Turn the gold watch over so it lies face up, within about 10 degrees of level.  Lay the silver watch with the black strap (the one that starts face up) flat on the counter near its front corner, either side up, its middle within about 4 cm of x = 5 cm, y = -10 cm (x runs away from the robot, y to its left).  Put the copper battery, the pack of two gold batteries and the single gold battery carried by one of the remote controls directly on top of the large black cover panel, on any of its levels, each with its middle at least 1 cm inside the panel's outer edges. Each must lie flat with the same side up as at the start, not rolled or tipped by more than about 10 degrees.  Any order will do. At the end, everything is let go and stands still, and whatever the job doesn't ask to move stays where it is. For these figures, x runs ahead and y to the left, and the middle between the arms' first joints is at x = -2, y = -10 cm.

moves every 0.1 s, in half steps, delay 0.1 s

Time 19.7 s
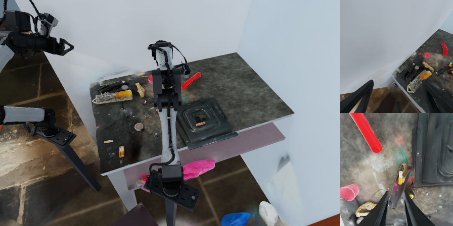C551 R502681437519598510532504405030 L382626451536555576591498458094

R499512482488500504500
R502510486490500503500
R503508491
R504502499
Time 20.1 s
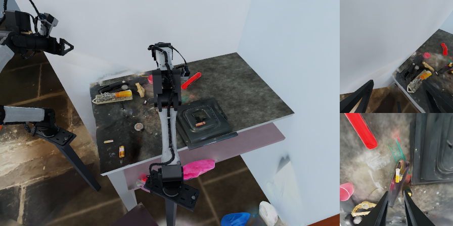C551 R501683435517599505532499405030 L382626451536555576591498458094

R505496503
R503494504
R501494504
R501494504
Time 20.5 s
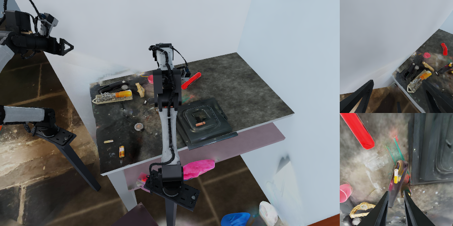C551 R501683435516599504531499405030 L382626451536555576591498458094

R501494504
R501494504
R501496504
R501496504
R501496504
R501496504
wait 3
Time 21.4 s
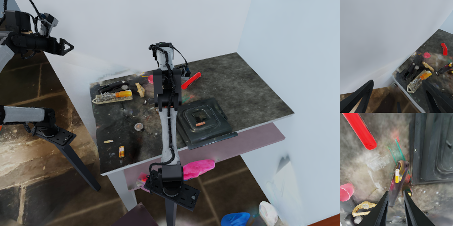C551 R501683435516599505532500405030 L382626451536555576591498458094

hold
R506528501500504498500
R512552502500508498500
R514574502500510498500
R517582507502510498500
R513566516508508499500
R509552519510506499500
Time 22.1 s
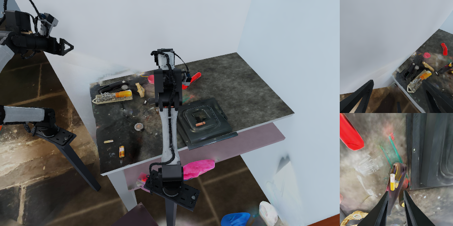C551 R503692433517599501530496405030 L382626451536555576591498458094

R507534517510506499500
R504522516508506499500
R504514514508504499495
R503514510506504499495
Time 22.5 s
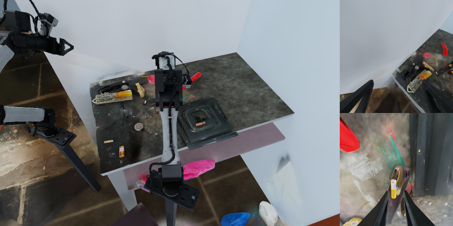C551 R504695434517599503529498404028 L382626451536555576591498458094

R503514508504504499493
R503514506504504497500
R503512504
R503510504
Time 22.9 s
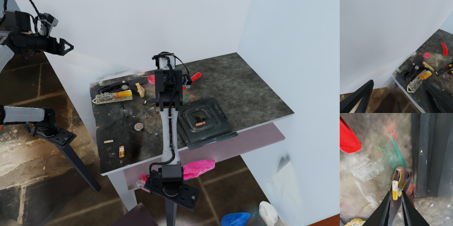C551 R504696435516599504529499404022 L382626451536555576591498458094

R503504504
R503500504
R502500500500502498495
R502500500500500498495
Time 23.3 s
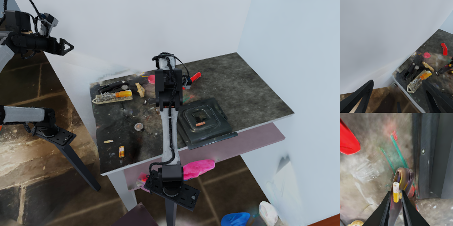C551 R504696435517598505527500404019 L382626451536555576591498458094

R500502498500500500491
R500500498500500500492
R500502498498500500493
R499500496498500500495
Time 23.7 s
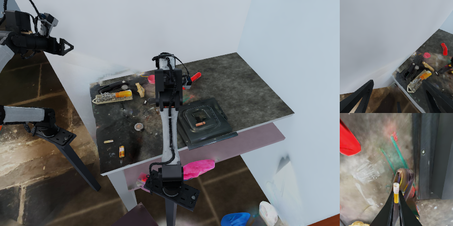C551 R504696435517598505527500404009 L382626451536555576591498458094

R499500496498500500495
R499500496498500500495
R499500496498500500495
R507482493498500500505
R515462490
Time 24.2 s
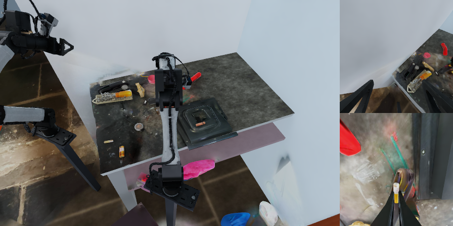C551 R504696435517598505527500404008 L382626451536555576591498458094

R530428481
R542396473
R566388443502496500500
R584390412504492499500
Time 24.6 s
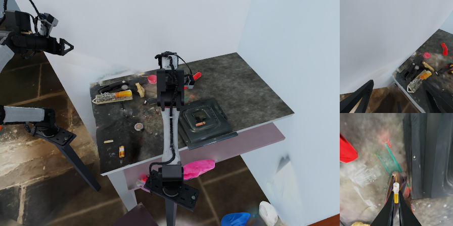C551 R510693433517598501525497403009 L382626451536555576591498458094

R595408382506488499500
R599428382510488500500
R582474413512486500500
R563510446516484500500
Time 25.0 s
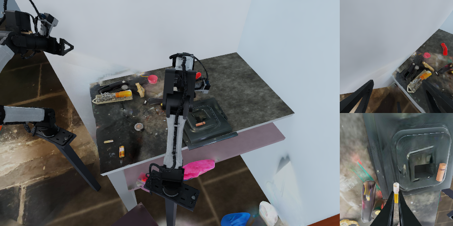C551 R527685409517598496523492403009 L382626451536555576591498458094

R531526489518482499500
R512526514520484499500
R501498536524486498500
R499484536522490499500
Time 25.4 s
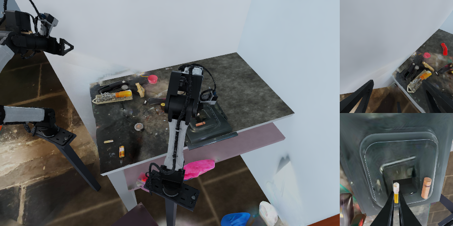C551 R531692404517598496527491404009 L382626451536555576591498458094

R496484529518492499500
R496484527516492502500
R496484527516492502500
R496484527516492502500
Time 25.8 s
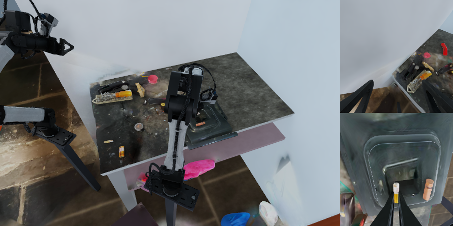C551 R531692404518598497528492404009 L382626451536555576591498458094

R495484523514494502500
R494484515510496502500
R495484507506498501500
R496486501
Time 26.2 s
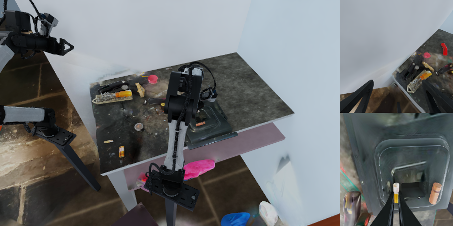C551 R531691408517598504530499405009 L382626451536555576591498458094

R497490496
R499496494
R499500494
R499500494
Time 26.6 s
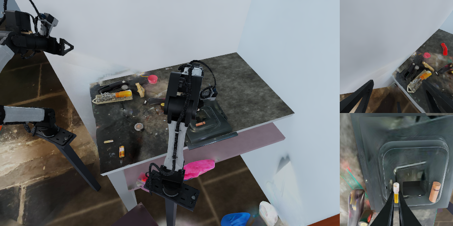C551 R531690408517598506530500405009 L382626451536555576591498458094

R499500494
R499500494
R499500494
R499500494
R499500494
R499500494
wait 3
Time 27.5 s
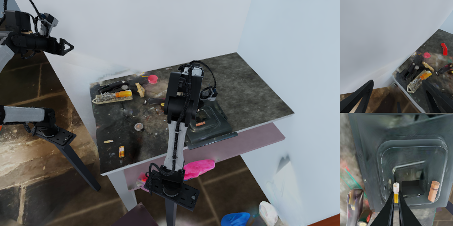C551 R531690407517598505530499405009 L382626451536555576591498458094

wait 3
R502508502
R502514502
R502514502
R502514502
R503512504502500500520
R501512504502500500520
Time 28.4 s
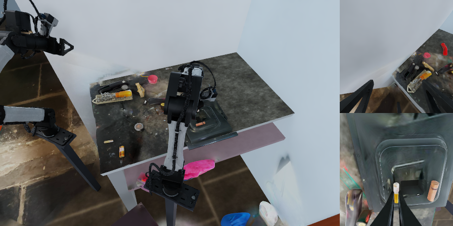C551 R531691407517598504530499405015 L382626451536555576591498458094

R501512506502500500513
R501510506
R503508508
R501508508
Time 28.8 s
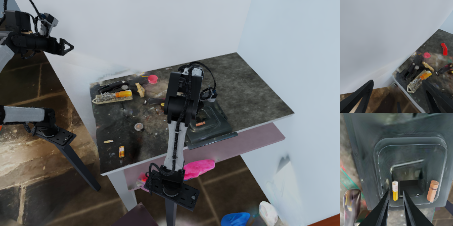C551 R531691406517599503530498405028 L382626451536555576591498458094

R501484508
R501462506
R483436493500490502500
R465414481500482502500
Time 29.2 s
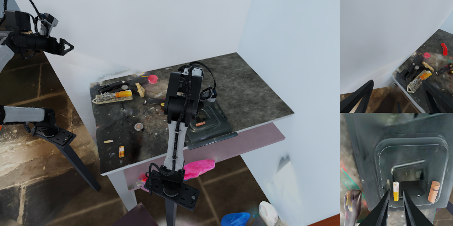C551 R531690408517598505530499405028 L382626451536555576591498458094

R419426446496460503500
R377446424495442505500
R351476399491428505500
R348496390485424506500
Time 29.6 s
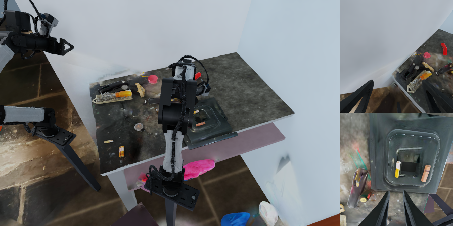C551 R516680400516598511552502415028 L382626451536555576591498458094

R355502395487424506506
R357500398491426505506
R359498396493426505505
R361496398492426503500
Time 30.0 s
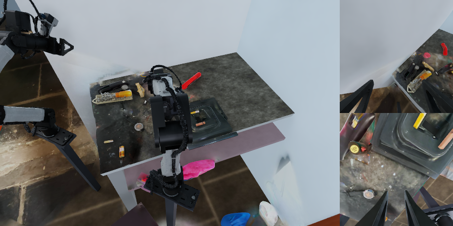C551 R491681385509599514582501442034 L382626451536555576591498458094

R363498397494428501500
R367500395494430499500
R370502392494432499500
R375500396495436497500
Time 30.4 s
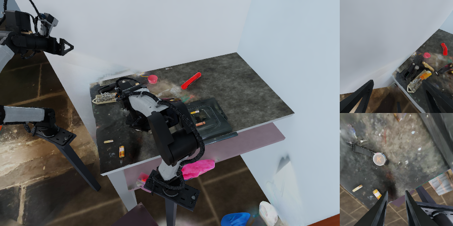C551 R466680370501598518599502483035 L382626451536555576591498458094

R387512408497444496500
R397524423501450494500
R433542462501472494500
R461552494504488497500
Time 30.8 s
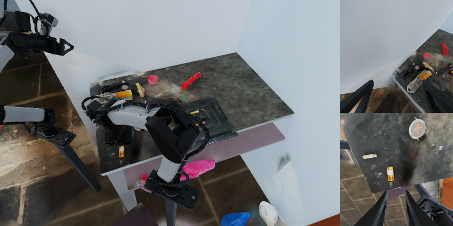C551 R449684354498599515599499517035 L382626451536555576591498458094

R484536515
R494524515
R494510515
R498506512
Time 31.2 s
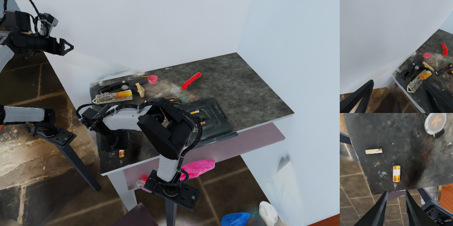C551 R447687354496599516598501518035 L382626451536555576591498458094

R501508510501504496500
R503508510501504496500
R503506508
R501502508
